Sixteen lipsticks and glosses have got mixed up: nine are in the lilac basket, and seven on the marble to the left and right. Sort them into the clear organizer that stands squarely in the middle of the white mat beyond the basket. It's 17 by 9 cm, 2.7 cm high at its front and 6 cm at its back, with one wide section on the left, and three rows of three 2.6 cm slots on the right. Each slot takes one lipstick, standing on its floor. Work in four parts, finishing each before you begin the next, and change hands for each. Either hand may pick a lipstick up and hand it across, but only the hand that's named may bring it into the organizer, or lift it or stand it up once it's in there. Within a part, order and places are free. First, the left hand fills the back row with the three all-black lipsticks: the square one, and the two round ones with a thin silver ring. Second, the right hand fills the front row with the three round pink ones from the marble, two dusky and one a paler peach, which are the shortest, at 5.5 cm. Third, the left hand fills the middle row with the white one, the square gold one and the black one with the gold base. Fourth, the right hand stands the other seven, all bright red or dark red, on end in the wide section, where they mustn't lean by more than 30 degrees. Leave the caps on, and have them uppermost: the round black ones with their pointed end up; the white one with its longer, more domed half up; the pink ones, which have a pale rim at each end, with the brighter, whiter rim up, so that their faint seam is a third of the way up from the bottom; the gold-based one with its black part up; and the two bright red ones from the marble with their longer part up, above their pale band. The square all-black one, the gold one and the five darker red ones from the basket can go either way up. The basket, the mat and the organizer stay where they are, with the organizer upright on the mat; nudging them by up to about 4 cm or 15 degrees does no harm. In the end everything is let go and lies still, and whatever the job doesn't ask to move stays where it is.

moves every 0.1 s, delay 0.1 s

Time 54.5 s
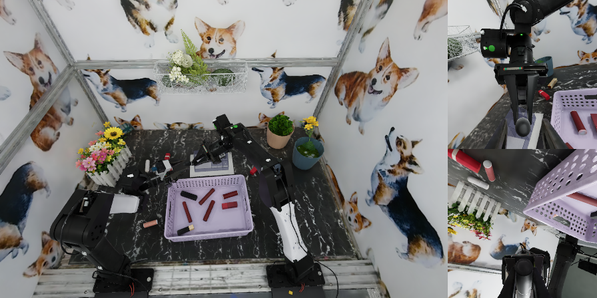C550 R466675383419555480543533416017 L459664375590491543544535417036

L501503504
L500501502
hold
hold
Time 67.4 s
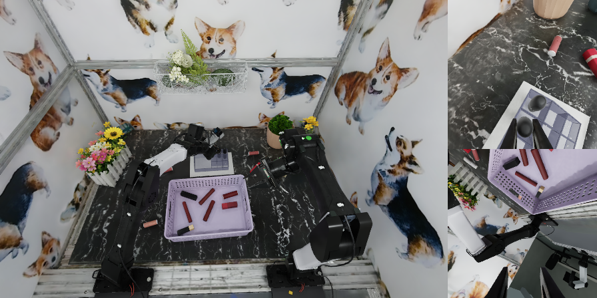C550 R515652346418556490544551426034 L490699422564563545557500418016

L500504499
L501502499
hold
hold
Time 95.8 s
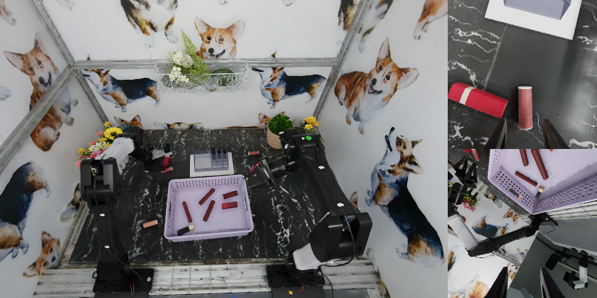C550 R515652346418556490544551426034 L422708403547587515533499406038

L496484497
L497490497
L499497498
L501502498
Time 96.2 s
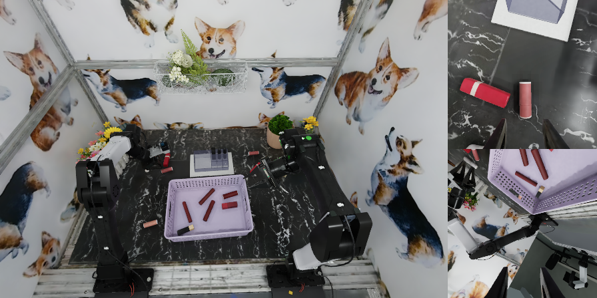C550 R515652346418556490544551426034 L421703402546587518534501406038

L501504499
L501503500
L501503500
L501503500
L501503500
L501503500
L501503500
L501503500
L501503500
L500503500
L500502500
L501502500
L500502500
L500502500
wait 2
L501506500
L501510500
L501516500
L501519501
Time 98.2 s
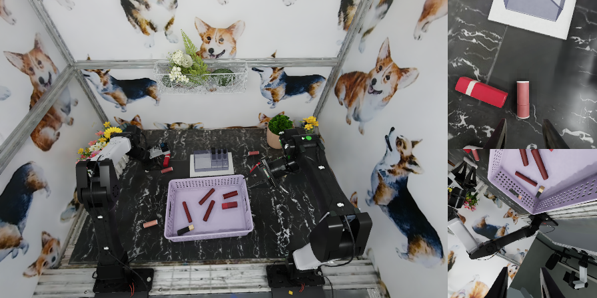C550 R515652346418556490544551426034 L421704401546587517534500406038

L501521502
L501519504
L501512504
L501510504
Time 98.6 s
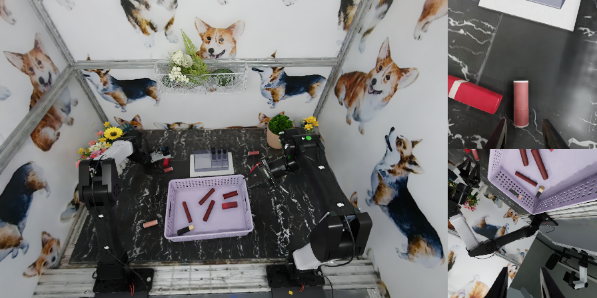C550 R515652346418556490544551426034 L421711401546587516534499406038

L502508504
L501508503
L501509502
L501509501
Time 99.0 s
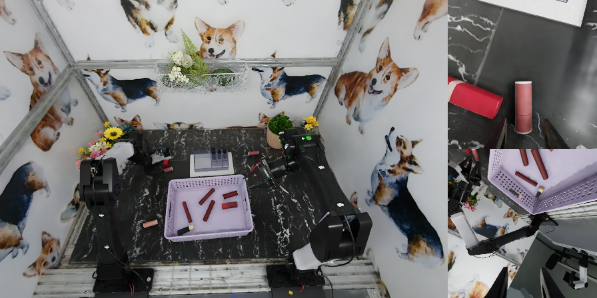C550 R515652346418556490544551426034 L421714401546587517534500406038

L502507502
L501506502
L501505502
L501504501
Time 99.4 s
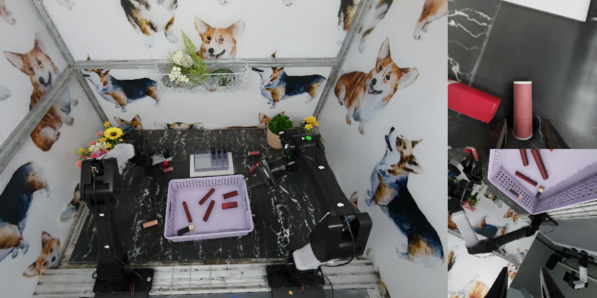C550 R515652346418556490544551426034 L421716401546587516534500406038

L502504501
L502503500
L501503500
L501502500
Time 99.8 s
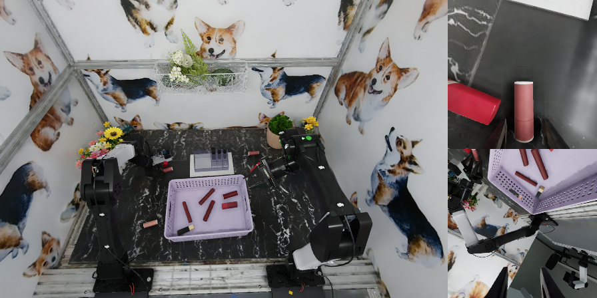C550 R515652346418556490544551426034 L421717401546587517534500406038

hold
hold
hold
L501501500500499499472
L501500500500499499472
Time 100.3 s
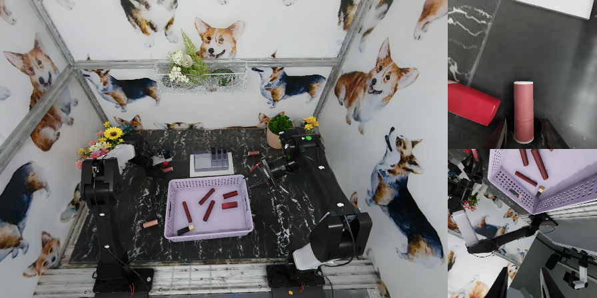C550 R515652346418556490544551426034 L421717401546587517534500406031

L501500500500499499486
L501499500500500499492
L500499500500500500492
L500499500500500500492
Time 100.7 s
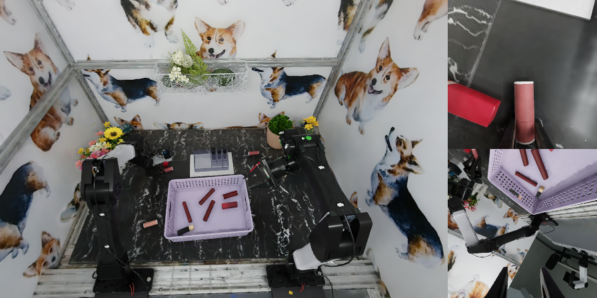C550 R515652346418556490544551426034 L421717401547587517534500406018

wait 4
R493503507504499500507 L501496500
R486505513508498501507 L502492500
R477509523513497501500 L502484500
R471513530515496502500 L501476501
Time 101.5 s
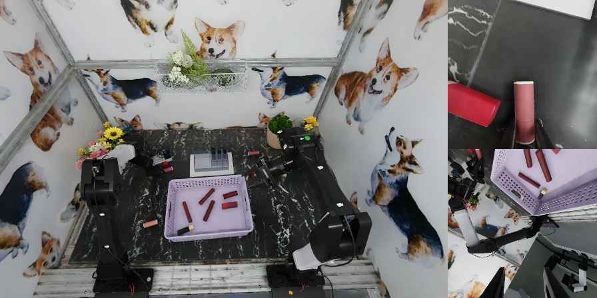C550 R513652348418556492544555429040 L421717401547587517535500406018

R477511529514497501500 L501475501
R477513534515498501500 L504466502503499497490
R475514537517498501500 L508460502505498495490
R473514535516498501500 L510456502506497494490
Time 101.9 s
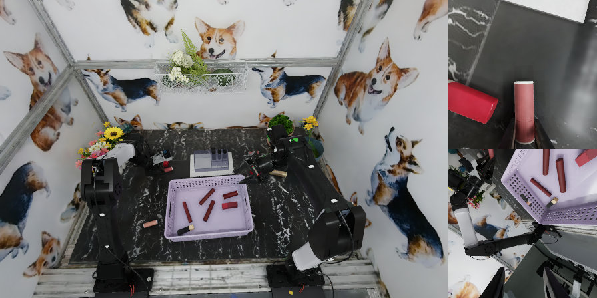C550 R505655354417555495546564439040 L421716400547587515535497406018

R471515537518497501500 L515451502508497492490
R470514540519497502500 L519452499507497490490
R472513538519497502500 L520458498506497490490
R471513539520497502500 L522460498506497489490
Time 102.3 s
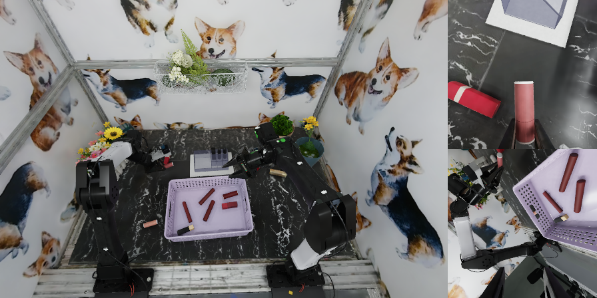C550 R497659363416554498548573451040 L424706400552583520538498408018

R470511540521497502500 L524459498507497488490
R471509537520498502500 L523460500507498489490
R469508539521497502500 L526459501508498489490
R468505541524497503500 L528459501508498488490
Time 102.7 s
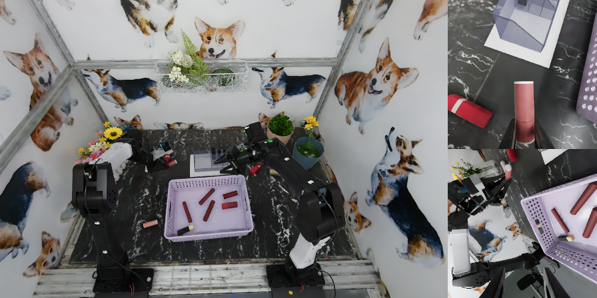C550 R488664372415553502548579463040 L431700398559577523541495409018

R469502540523497503500 L526463499507498489490
R468502541525496504500 L527462499507499488490
R468501541525496504500 L527461500508499488490
R469499539525496504500 L526463500507499488490
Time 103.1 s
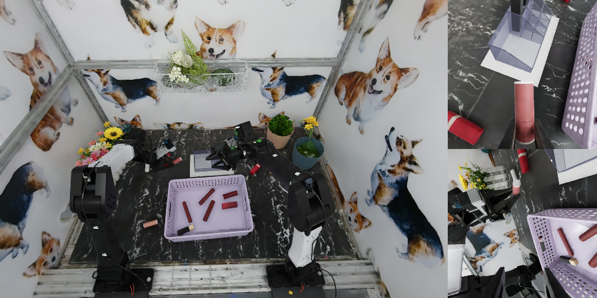C550 R480668381414550506548585477040 L438694396566571525542492410018

R472499536523497503500 L524464500507500489490
R475497531521497503500 L520465502507500490490
R478496528519498503500 L517468501507500492490
R481496524517498503500 L514470501507500493490
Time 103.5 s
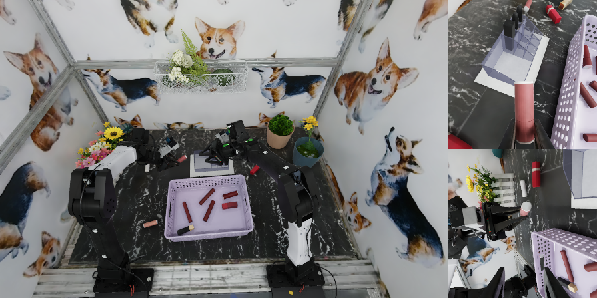C550 R473671389413548510547588492040 L445689396572564526542489410018

R485496519514499502500 L511472501507501495490
R486495517512499502500 L510473502507501495490
R487495516512499502500 L508474502507501496490
R487496516511499502500 L509474501507501496490
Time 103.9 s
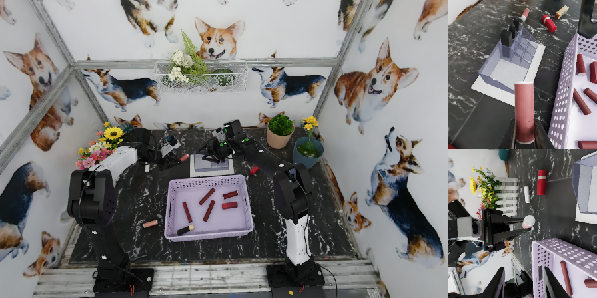C550 R470672393412546512546589500040 L447687395575561526542487410018

R487497516511499502500 L508474501507501496490
R487497516511499502500 L508474500507501496490
R488497515510500502500 L508474501507501496490
R490496512509500502500 L506476501507501497490
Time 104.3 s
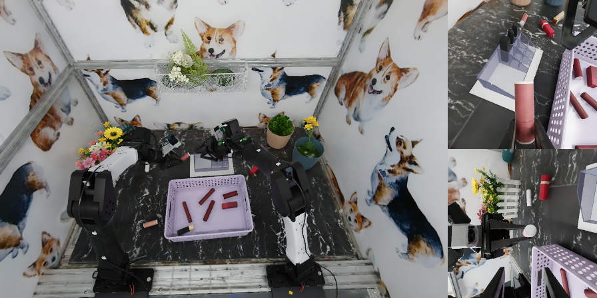C550 R468672395411545512545589504040 L449685395576559527542487410018

R491495510508500501500 L505478501507501498490
R492495509508500501500 L504479501507501498490
R493495509507500501500 L503479501507501499490
R493497508506500501500 L503479501507501499490
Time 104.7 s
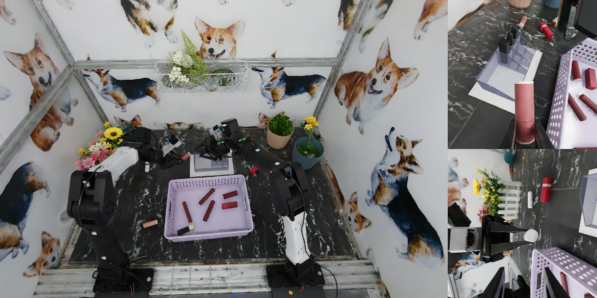C550 R467672396411544513545589506040 L450685395577558527542486410018

R493497508506500501500 L503479501507501499490
R494497506505500501500 L503481501507501499490
R496497504504500501500 L502488502505501499490
R499497503 L501496502
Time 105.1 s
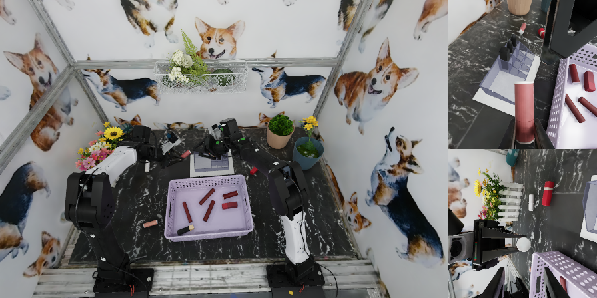C550 R466672397411543514545589509040 L450680395577556529541490409018

R500498502 L500502501
L500503501
L499503501
L499503501
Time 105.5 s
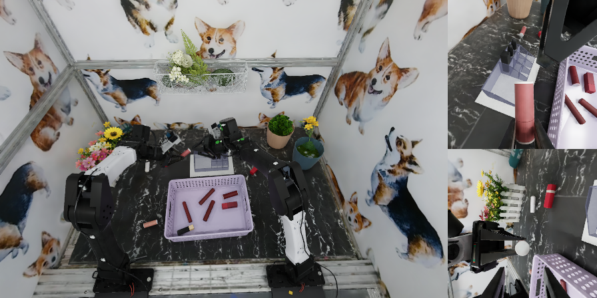C550 R465671398411542515544589511040 L450679395578555530541492409018

L499503501
L500503501
L500503500
L500503500
L500503500
L500503500
L500503501
L500502500
L500503500
L500502500
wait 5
R497502500
R494503500
R490505502
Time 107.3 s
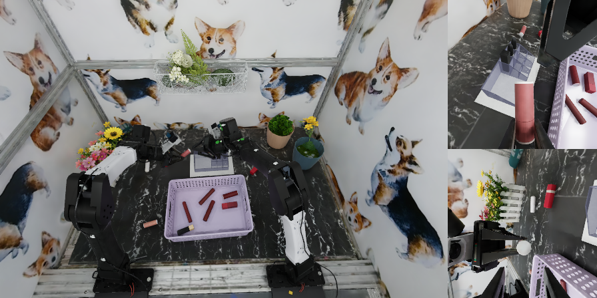C550 R465671398411542515544589511040 L450679395578555530541491409018

R486505502
R483504503
R483503503500500500500
R488500504
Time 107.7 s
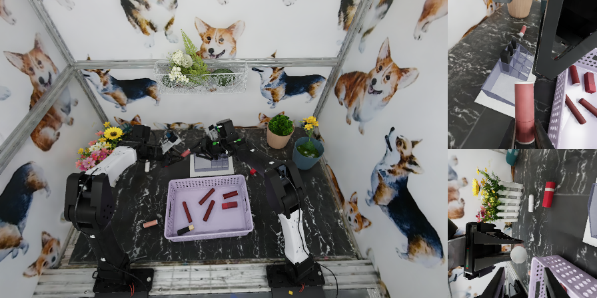C550 R462674398411543514545589510040 L450679395578555530541491409018

R490499503
R491500502
R491500502501500500500
R490500502
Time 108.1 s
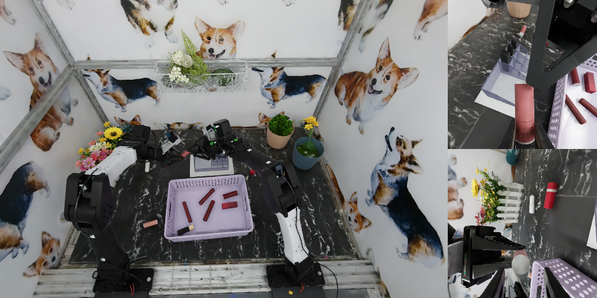C550 R459675399411543514545589510040 L450679395578555530541491409018

R491500502
R492500502
R493501501
R494500501
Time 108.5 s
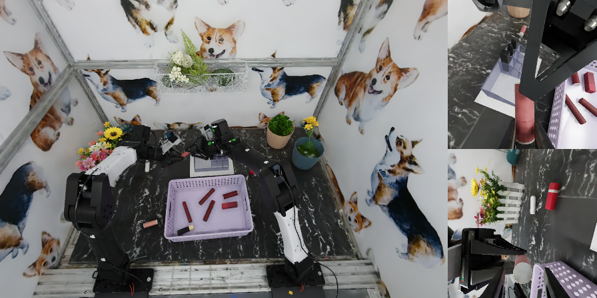C550 R457676399411543513545589511040 L450679395578555530541491409018

R495500501
R495498501
R496498501
R496498500
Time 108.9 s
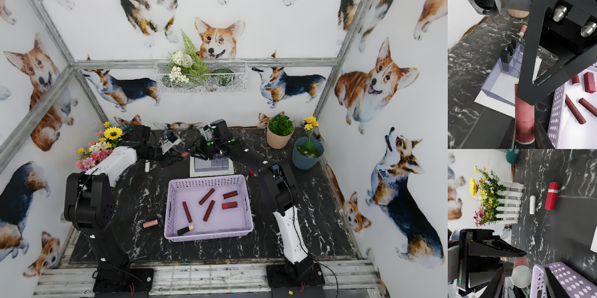C550 R457676399411543513545589511040 L450679395578555530541491409018

R496498500
R497498501
R498498501
R499499502
hold
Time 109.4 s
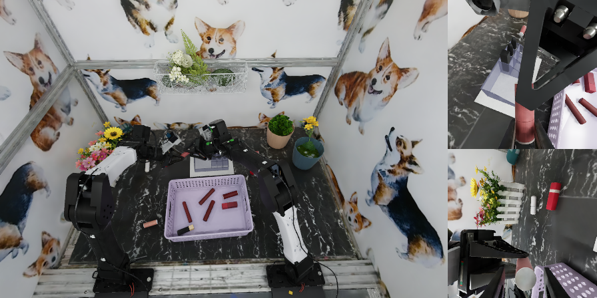C550 R456676399411543514545589511041 L450679395578555530541491409018

hold
R500500500500500500469
R500499500500499500469
R500500500500499500484
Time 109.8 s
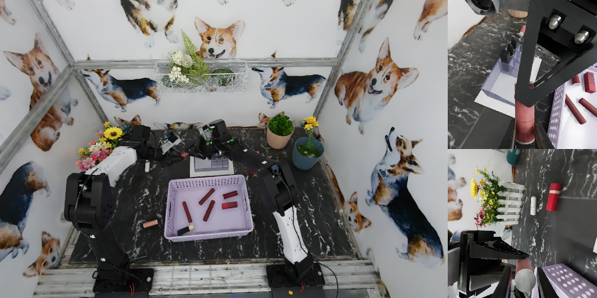C550 R456676399411543514545589511022 L450679395578555530541491409018

R500499499500499501492
R500499499500499501492
R500499498500499501492
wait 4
L500500499499500500518
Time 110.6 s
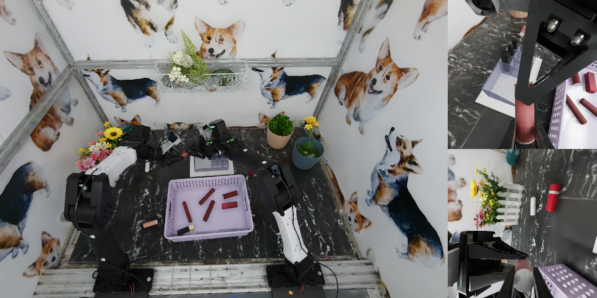C550 R456676400411543514545589511019 L450679396578555530541492409018

L500500499499500500518
L500500500499500500514
R501502499
R502502500
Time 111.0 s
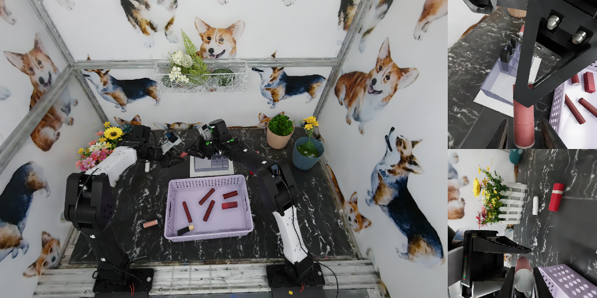C550 R455675399410542513543589512019 L451680395578556529541491409035

R502501500 L499499502
L499498502
L499498502
L496495502
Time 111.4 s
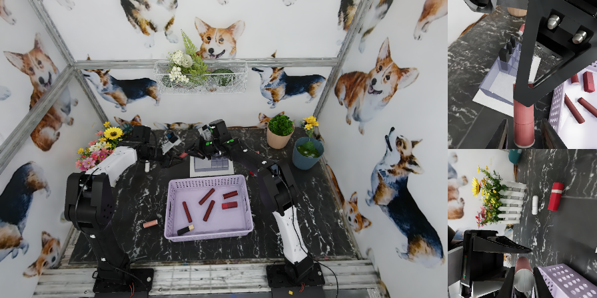C550 R455676399410542513543589512019 L451680395578556529541490409035

L492492502
L489487499
L485483497
L479483491501499501522
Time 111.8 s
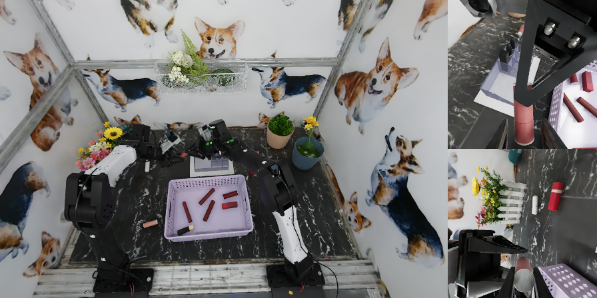C550 R455676399410542513544589512019 L450678395578556528540491409035

L477483485501498503522
R504501502502501496490 L475487474502499505512
R507502503503502492490 L474490465503499508500
R512504504506502487490 L472499459502499510500
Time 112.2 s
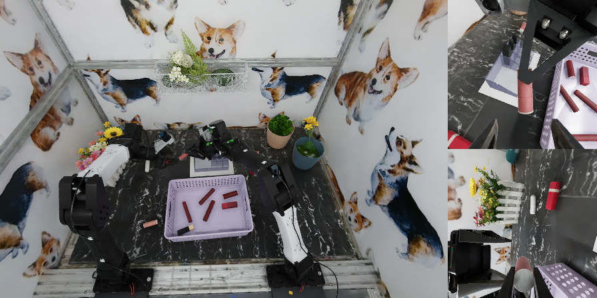C550 R456677399411544513546588510019 L443676391576558529541491409057

R514501506509502484490 L471507459502498512500
R518500508512502481490 L472513461501499512500
R521502508513503478490 L473516461500499513500
R523504508513503477490 L474518462500500513500
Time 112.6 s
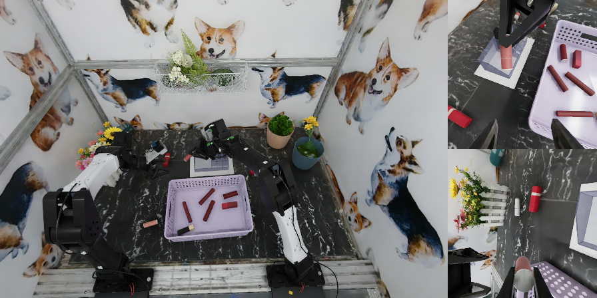C550 R460680401420557518559579514019 L436677379571563530542495409057

R523504507513503476490 L475519461500500513500
R522502506513503475490 L476521461500500513500
R522501506513502475490 L476521461500501512500
R522501507513502475490 L477522461499501512500
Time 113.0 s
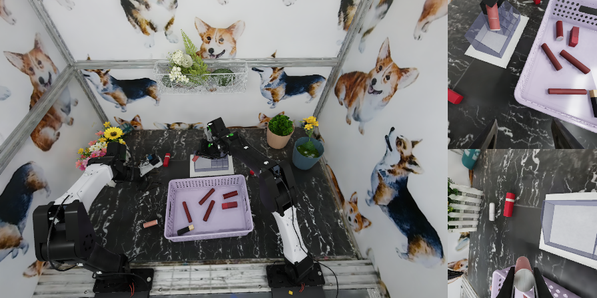C550 R467684403436572527577561518019 L430683368565570529541499409057

R524502508513503475490 L477523461499502512500
R525504508513503475490 L479524460498503512500
R525505509513504474490 L479524460498503512500
R524503509513504474490 L479525459497504511500
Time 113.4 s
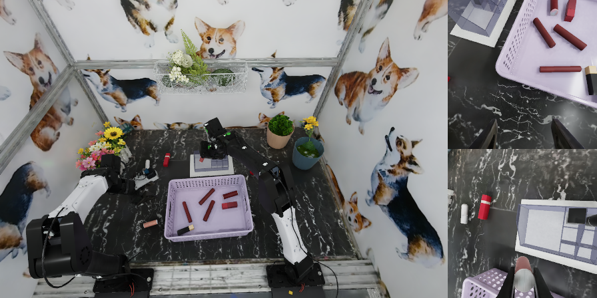C550 R474686404455582536589540522019 L425690358559576527540502408057

R524502510513504474490 L480525459497504511500
R524502510512503475490 L480524460496504510500
R523503510511503477490 L483522462496504509500
R519504509509503481490 L485517468496504507500
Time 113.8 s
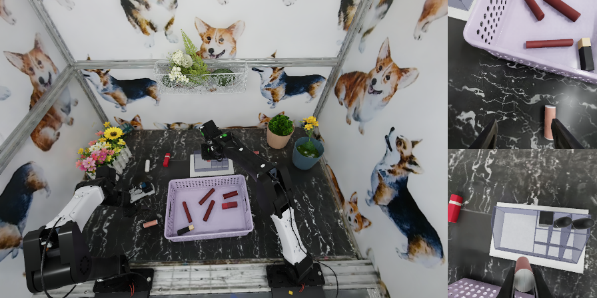C550 R480687405476585546596515522019 L419697347554581523536502407057

R513506508507502487490 L488515471496504506500
R507508505504502491490 L489513474497504505500
R504511503502501494490 L491511475497503505500
R501510503501500496490 L492509477497502504500
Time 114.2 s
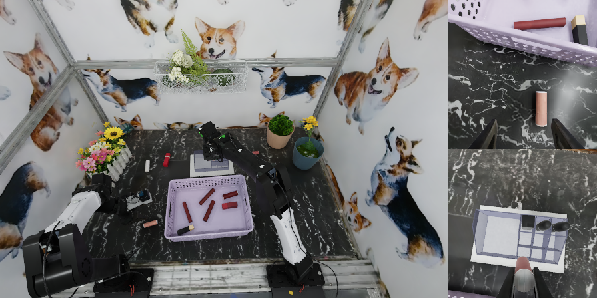C550 R484688407486584552598503521019 L416701341551584520533502406057

R500511502501500497490 L495507481497502504500
R499510502 L495507482496501503500
R498511502 L495507482496501503500
R498509503 L495508481496501503500
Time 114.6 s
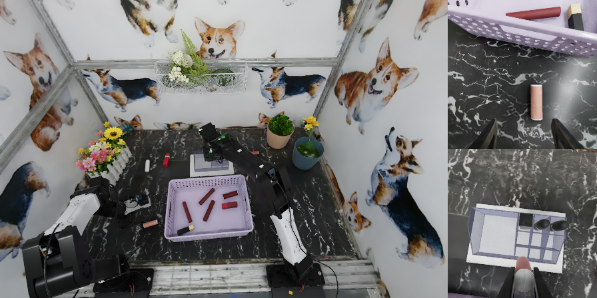C550 R485689407488585551598502521019 L415702339550585519531503405057

R497507504 L495508480495501503500
R497507503 L496506481496500502500
R498507503 L497505484496500502500
R498507503 L498504486496500502500
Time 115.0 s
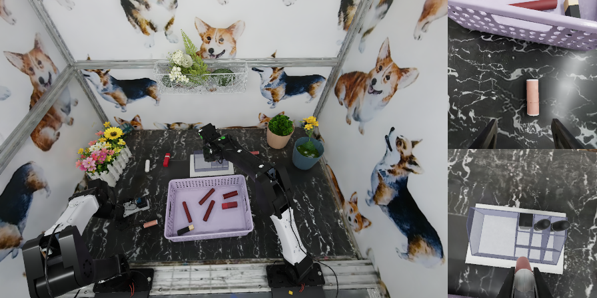C550 R485690407487585552598502521019 L413703337549585518530503405057

R498507502 L499503487496500502500
R498506503 L500503488496499501500
R498506502 L500503488496499501500
R499506501 L500503490497499501500
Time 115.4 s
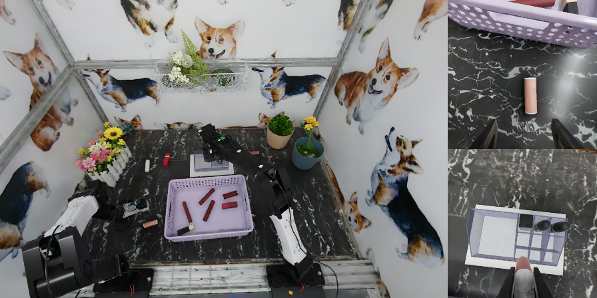C550 R485690407488584553598501521019 L413703336548586517529502404057

R499506501 L499502493
R500504500 L499501496
hold
hold
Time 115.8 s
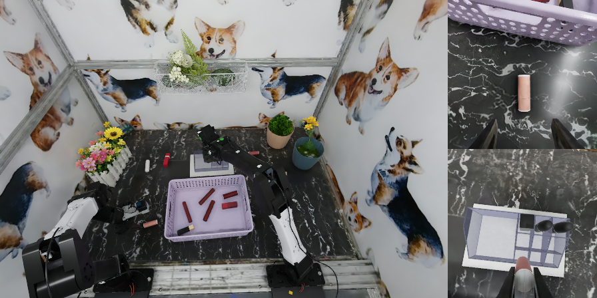C550 R484692407489584553598500521019 L413704333547587515530500405057

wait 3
R499501500
R499502501
R499503501
R499505501
R499507501
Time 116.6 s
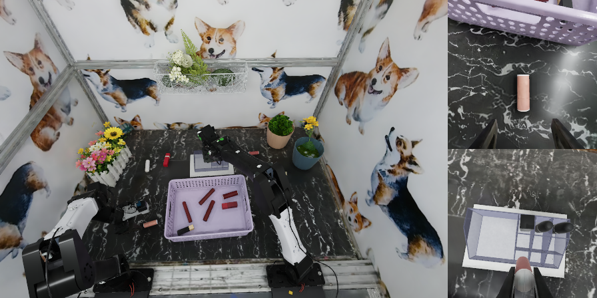C550 R484692408489584553598500521019 L413704333547587515530500405057

R499509500
R499509501
R499509501
R499509501
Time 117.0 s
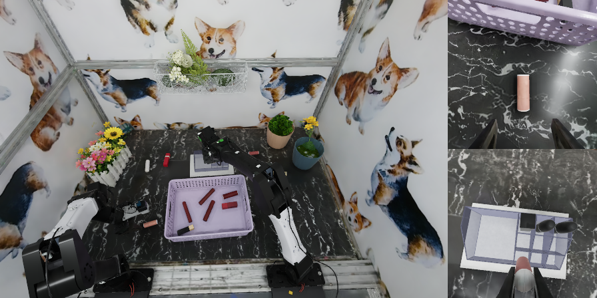C550 R484694408489584553598500521019 L413704333547587515530500405057

R499509501
R499510501
R499509501
R499510501
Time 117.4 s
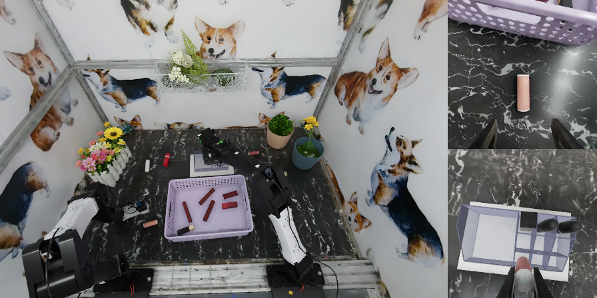C550 R484696408489584553598500521019 L413704333547587515530500405057

R499511501
R499508501
R499508501
R499509501
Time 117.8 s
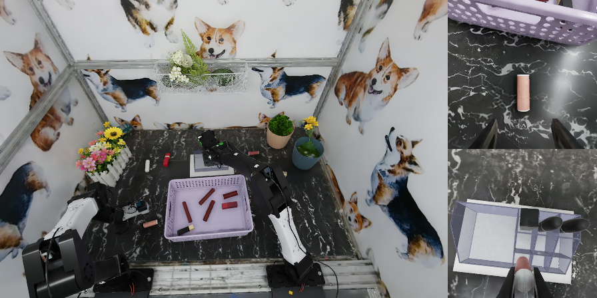C550 R484699407489584553598500521019 L413704333547587515530500405057

R499508501
R499510501
R499510501
R499509501
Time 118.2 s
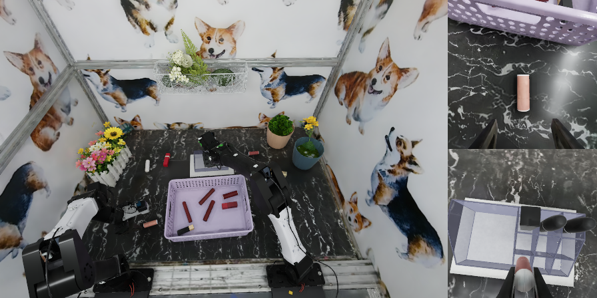C550 R484701408489584553598500521019 L413704333547587515530500405057

R499510501
R499510501
R499510501
R499510501
